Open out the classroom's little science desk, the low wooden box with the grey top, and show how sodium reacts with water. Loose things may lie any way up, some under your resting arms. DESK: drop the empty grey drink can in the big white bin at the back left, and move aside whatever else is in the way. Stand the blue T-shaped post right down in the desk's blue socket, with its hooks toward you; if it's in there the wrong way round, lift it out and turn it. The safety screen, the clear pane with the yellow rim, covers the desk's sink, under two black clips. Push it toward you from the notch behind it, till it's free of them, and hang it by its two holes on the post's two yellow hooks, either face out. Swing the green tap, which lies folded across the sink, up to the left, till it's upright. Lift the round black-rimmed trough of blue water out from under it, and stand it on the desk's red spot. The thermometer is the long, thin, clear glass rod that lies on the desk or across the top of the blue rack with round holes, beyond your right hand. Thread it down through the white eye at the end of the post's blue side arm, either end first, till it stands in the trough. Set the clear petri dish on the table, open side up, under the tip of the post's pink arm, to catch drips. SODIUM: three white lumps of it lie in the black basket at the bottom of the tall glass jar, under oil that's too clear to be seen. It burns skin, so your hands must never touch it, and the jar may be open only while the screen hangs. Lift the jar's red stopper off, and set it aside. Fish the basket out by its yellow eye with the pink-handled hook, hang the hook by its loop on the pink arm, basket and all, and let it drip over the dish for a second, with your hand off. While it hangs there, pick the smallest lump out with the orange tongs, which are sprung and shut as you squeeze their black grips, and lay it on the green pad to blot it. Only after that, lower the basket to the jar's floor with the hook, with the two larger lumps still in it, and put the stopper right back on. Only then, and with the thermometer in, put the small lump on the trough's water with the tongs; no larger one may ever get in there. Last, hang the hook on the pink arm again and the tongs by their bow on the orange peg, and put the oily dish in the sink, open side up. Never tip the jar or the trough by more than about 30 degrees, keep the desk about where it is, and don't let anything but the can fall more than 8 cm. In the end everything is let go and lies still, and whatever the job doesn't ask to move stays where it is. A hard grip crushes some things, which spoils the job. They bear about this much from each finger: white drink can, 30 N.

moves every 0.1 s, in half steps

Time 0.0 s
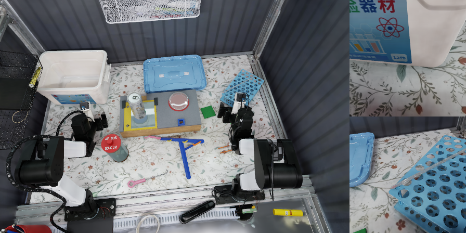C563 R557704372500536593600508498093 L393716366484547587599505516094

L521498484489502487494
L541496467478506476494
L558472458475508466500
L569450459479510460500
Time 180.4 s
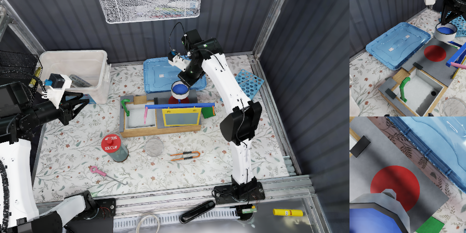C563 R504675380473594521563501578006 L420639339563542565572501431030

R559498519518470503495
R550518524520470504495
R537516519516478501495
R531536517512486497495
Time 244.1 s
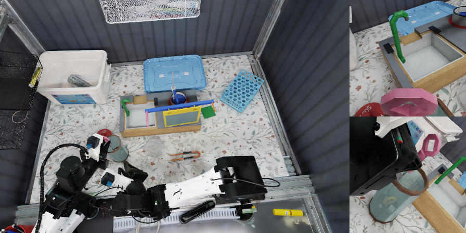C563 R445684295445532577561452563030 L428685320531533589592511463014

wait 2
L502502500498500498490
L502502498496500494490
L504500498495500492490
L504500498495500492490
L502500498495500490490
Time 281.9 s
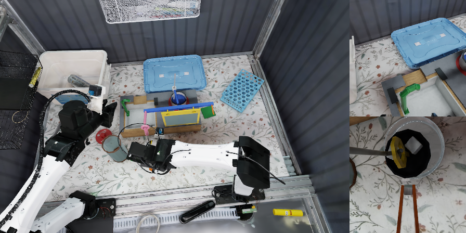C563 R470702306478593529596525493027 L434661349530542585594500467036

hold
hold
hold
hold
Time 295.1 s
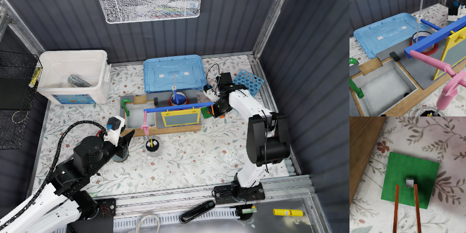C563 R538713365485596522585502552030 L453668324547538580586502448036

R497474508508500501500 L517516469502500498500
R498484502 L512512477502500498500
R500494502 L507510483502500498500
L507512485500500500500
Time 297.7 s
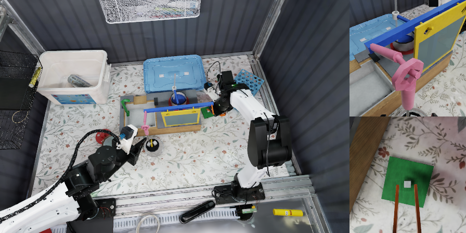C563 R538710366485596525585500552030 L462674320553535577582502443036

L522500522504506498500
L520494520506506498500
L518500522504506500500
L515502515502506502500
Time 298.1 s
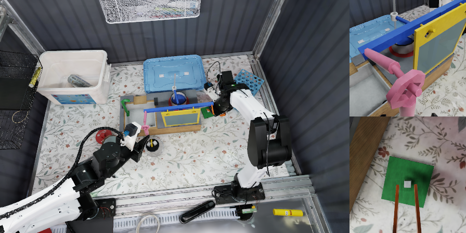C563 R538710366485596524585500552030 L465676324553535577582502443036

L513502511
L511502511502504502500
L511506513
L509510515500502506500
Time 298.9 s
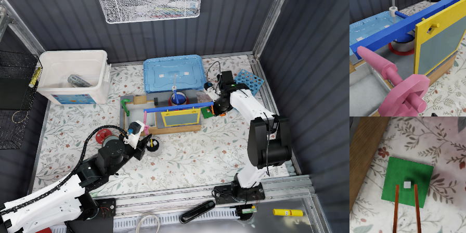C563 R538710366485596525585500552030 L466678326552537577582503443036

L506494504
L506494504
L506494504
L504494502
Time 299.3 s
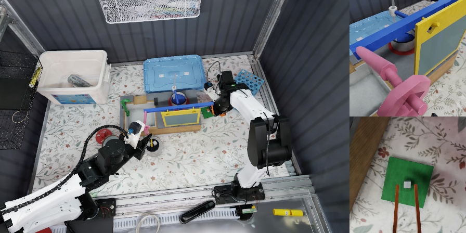C563 R538710366485596525585500552030 L466679326552537577582504442036

L504492502
L504490502502502498464
L504490502500502498464
L502490502500500498486
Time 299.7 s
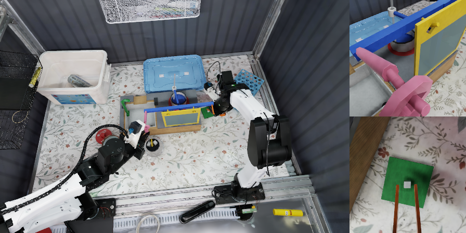C563 R538710366485596525585500552030 L467678327553537576581504442014

L502492500500500498487
L500496500500500500487
L500500498500500500487
L500500498
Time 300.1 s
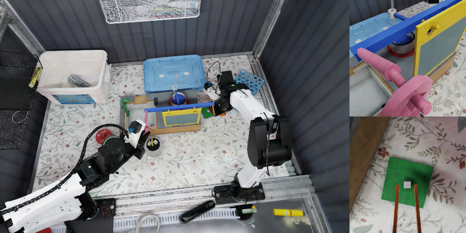C563 R538710366485596525585500552030 L467678327553536576581504441014

L498500500
L500500498
L500500498
L498496498
L496494498498500502490
L498484498
L500474498500500498490
L500478498
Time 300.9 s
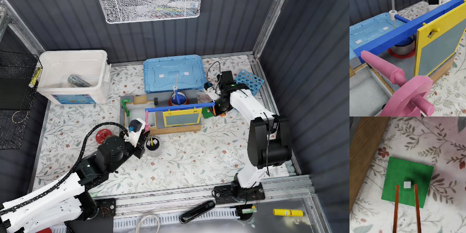C563 R538710366485596525585500552030 L467676327553537576581504441014

L498488498
L498496498
L498496498
L500494498
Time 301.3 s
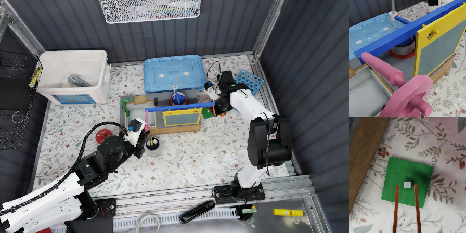C563 R538710366485596525585500552030 L467675327553537576581504441014

L500494498
L500494498
L500494500
hold
L500496500
hold
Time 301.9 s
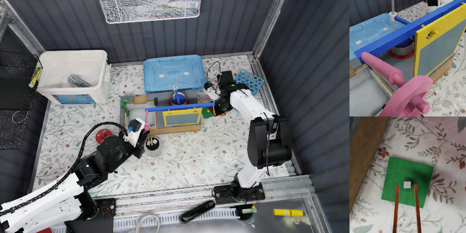C563 R538710366485596525585500552030 L467675326554537576581504441014

hold
hold
hold
hold
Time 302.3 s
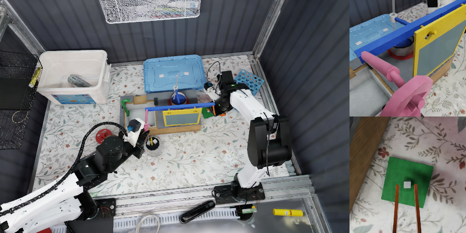C563 R538710366485596525585500552030 L467675326554537576581504441014

hold
L500502496
L501502492500496500490
L499504486
L497504482500494502490
L492508479498494504490
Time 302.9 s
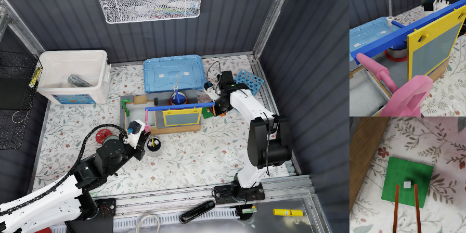C563 R538710366485596525585500552030 L468673324555535576581503441014

L488516479498492506490
L487518485496492506490
L489520487497494508490
L491524489495496508490
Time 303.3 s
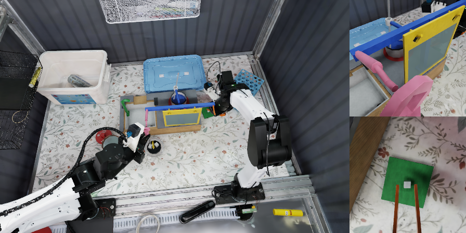C563 R538710366485596525585500552030 L468672321554534577581502442014

L493522485497498508490
L495520484498498506490
L495520482498498506490
L493524487497498508490
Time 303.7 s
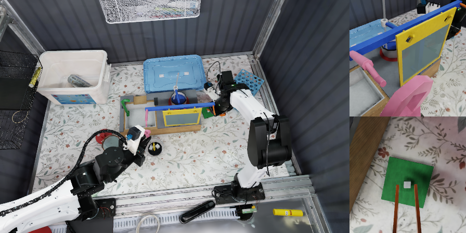C563 R538710366485596525585500552030 L469671319556533576580502440014

L490528495497496508490
L488530499497496510490
L490530499495496510490
L490530499495496510490
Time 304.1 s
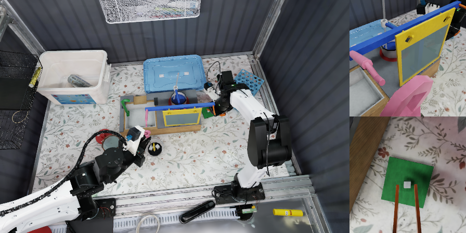C563 R538710366485596525585500552030 L469671318556533576580502440014

L490530499495496508490
L492526499497498508490
L494524498498498506490
L496516498
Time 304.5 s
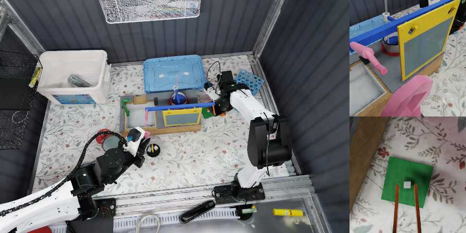C563 R538710366485596525585500552030 L468674318554536576581503442014

L498508500
hold
hold
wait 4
R498484474503496514500 L493490485496512506490
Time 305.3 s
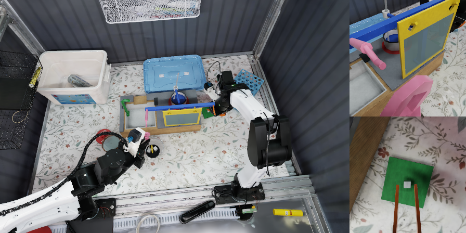C563 R538710366485596525585500552030 L468675318553537576581504441014

R498466450506492527500 L484480471491524511490
R496466448506490527500 L486476471491524509490
R502446428509490533500 L484442471494526504490
R503438408511488539500 L482424468496528500490
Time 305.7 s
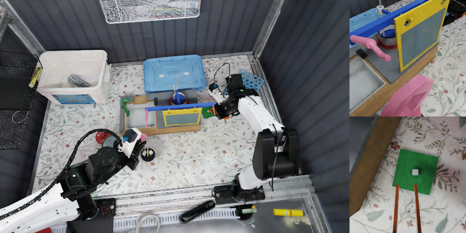C563 R540704359473592529585509552030 L464671315558542570576503435014

R508436380510490545500 L468406471498528498490
R504426374512492547500 L460398471500528494490
R478430380515490543500 L456410476500524496490
R457438384515488539500 L456424476500524498490
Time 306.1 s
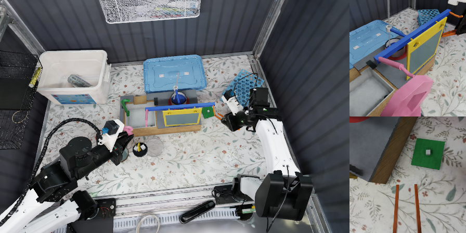C563 R544691344458581540584518552030 L455655315562538568574500433014

R433454406512488529500 L459440481500520500490
R421466429511488519500 L461446481502520498490
R416482451507488513500 L466452479502520498490
R423494466503492508500 L467454481504520498490
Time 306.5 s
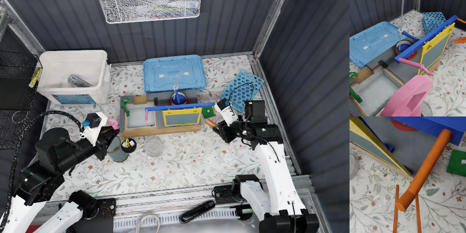C563 R532684332447574542576520561030 L445649317562538569575499433014

R433496483506498502500 L465454481504520498490
R434494493508502501500 L463452481506518496490
R432490497512502501500 L463454487506516496490
R428486498514504501500 L467458491506516498490
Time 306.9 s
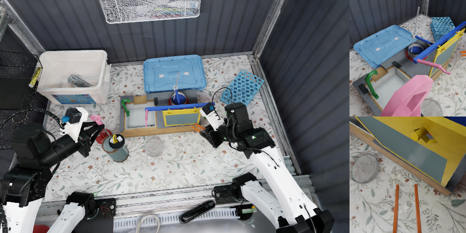C563 R519683328444573539572519567030 L434643318559536572577499437014

R447486506514506501500 L483466491504516498490
R445486506516506503500 L491474489506516498490
R440484503516504503500 L495480490506514498490
R422480498518498505500 L491478493506510498490
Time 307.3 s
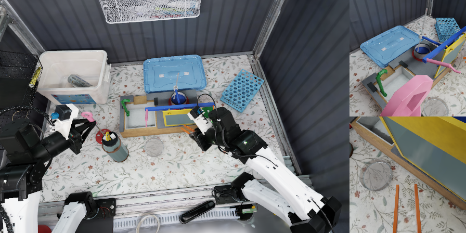C563 R508682325443571540569515571030 L429641320558536573578500438014

R440482503514500505500 L494478496506508498490
R441476505516500505500 L504486494506510498490
R434466503517498507500 L509494493506510498490
R414456493519492510500 L508500495506508498490
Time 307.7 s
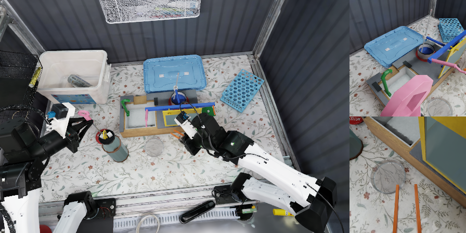C563 R498683321442573537564512576030 L427641320557536574579500438014

R428456500519494512500 L506502495506506498490
R430458500517496511500 L508506495506506498490
R426458498517494511500 L508508495504506498490
R411456489517490511500 L506512495504506498490
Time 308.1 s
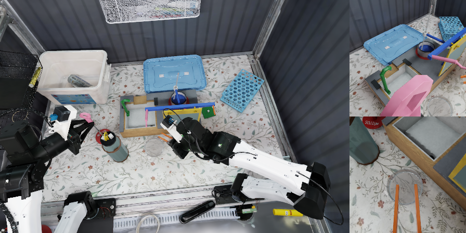C563 R487682318440572536558509581030 L427644320557536574579500439014

R428458496515494511500 L506508495502506498490
R428458496517494511500 L506500496504506498490
R424456494517492511500 L506492496506506498490
R409456487517488511500 L506490496506506498490
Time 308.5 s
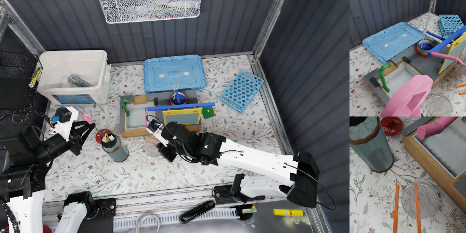C563 R475680314438571534552505585030 L427646320557536573579499439014

R428460492513492511500 L506490496506506498490
R432462495513494511500 L506490496506506498490
R438462495513494511500 L506490496506506498490
R433462491513492511500 L508490495504506498490
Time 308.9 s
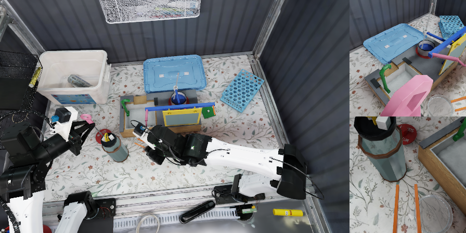C563 R466679311436570532547503588030 L427646320558535574579500438014

R439464491513492511500 L508492497504506498490
R452466496513496511500 L506496496
R460466499511496511500 L504496498
R464466499511496511500
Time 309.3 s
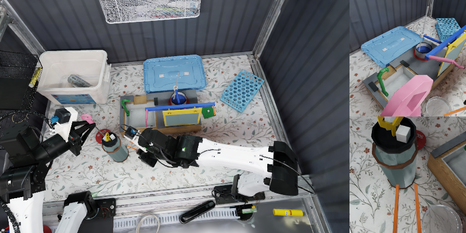C563 R460679309435569531544502590030 L428645319560534573577501437014

R466466499509496511500
R468468499509496509500
R470470500509498509500
R470472498509498509500
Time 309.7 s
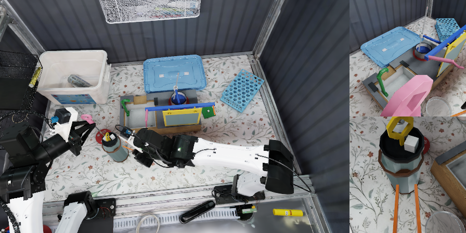C563 R456678309434569530543501590030 L428645319560533573577501436014

R472474496509496509500
R476474500507498509500
R482472503507498509500
R484472505507500511500
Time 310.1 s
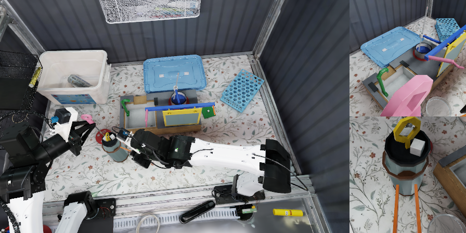C563 R455678308434569529542501591030 L428645319560533573577501436014

R488472503507500509500
R488474503507500509500
R488474503507500509500
R490478503507500509500
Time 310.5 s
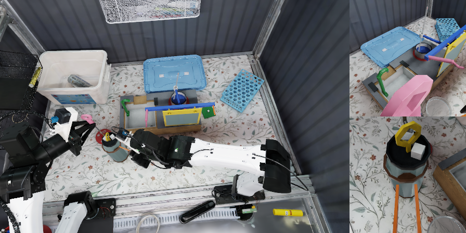C563 R454676308433568530541500591030 L428645319560533573577501436014

R492482503505500506500
R496486504504500504500
R498490502
R500494500
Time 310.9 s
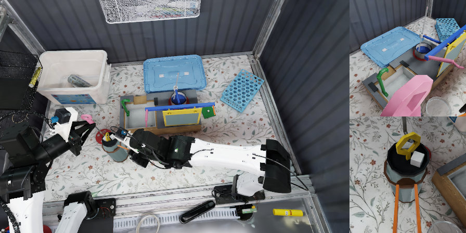C563 R453675309432566532541499591030 L428645319560533573577501436014

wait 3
L500506498
L500510496
L500516496
L498514494
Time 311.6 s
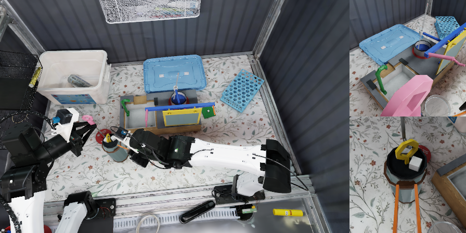C563 R453675309432566532541499591030 L428647319560535572577499436014

L498508494
L498502496
L500498496
L500496498
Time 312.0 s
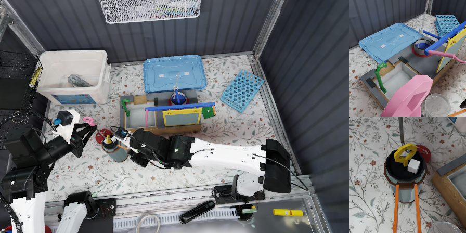C563 R453675309432566532541499591030 L428648319560535572577499437014

L500494498
L500496498
L500496498
L500496498
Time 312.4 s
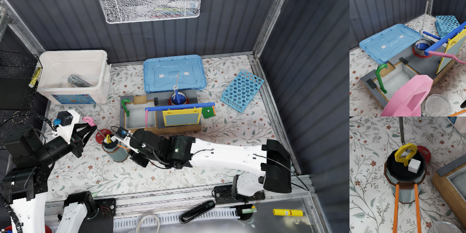C563 R453674309431565532541499591030 L428648319560534573577500437014

hold
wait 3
L500504500
L498510500
L498514502
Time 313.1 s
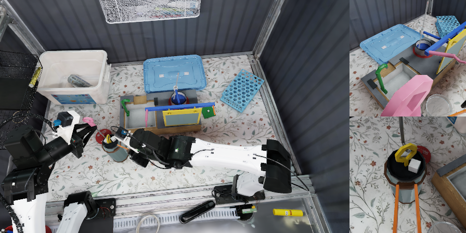C563 R453674309431565532541499591030 L428649319559534573578501437014

L500514502
L502514500
L502514498
L502508498
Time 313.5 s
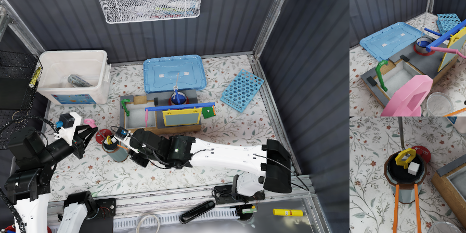C563 R453674309431565532541499591030 L428651319559534573578500437014

hold
hold
hold
hold
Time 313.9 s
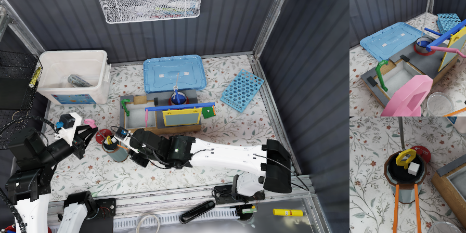C563 R453674309431565532541499591030 L428652319559534573578501437014

hold
hold
L502514502502502500490
L500530504504502500490
L500548504
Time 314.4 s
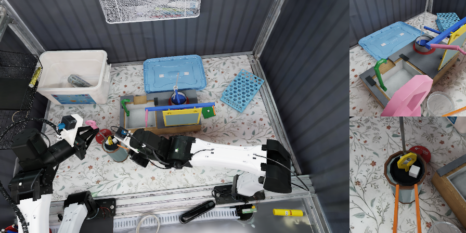C563 R453674309431565532541499591030 L428655319560534573577501436014

L500552504
L500550504
L500548504506502502490
L500546504506500502490
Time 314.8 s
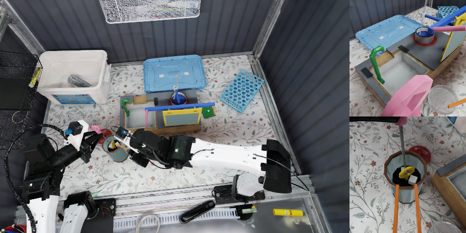C563 R453674309431565532541499591030 L428666319560534572577500436014

L500544504
L500542502
L500538504
L500536504
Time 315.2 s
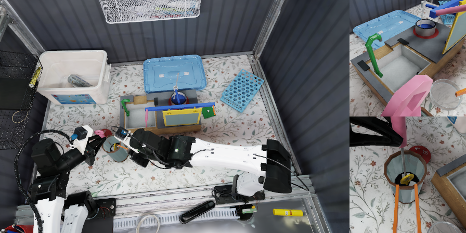C563 R453674309431565532541499591030 L428674319560534573577501436014

L498534504
L498534504502500500490
L498532504
L500528502
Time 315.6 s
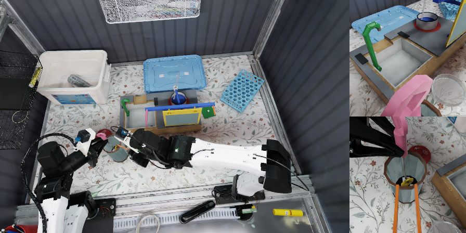C563 R453674309431565532541499591030 L427681319560534573577501436014

L502526500
L500524500502500502490
L500522500
L498516500500500506490
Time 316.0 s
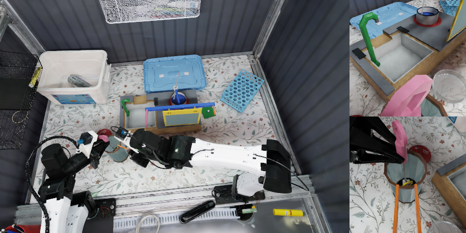C563 R453674309431566532541499591030 L428685319560534573577501436014

L498512500499500508490
L498508500497500510490
L498510500497498510490
L494510500495496510490
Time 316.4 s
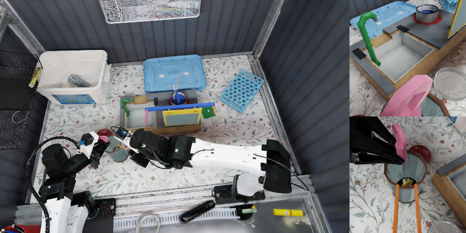C563 R453674309431566532541499591030 L428685319559535573576504435014

L494510500493496511490
L492510501493496511490
L492506501493496511490
L492506499493496511490
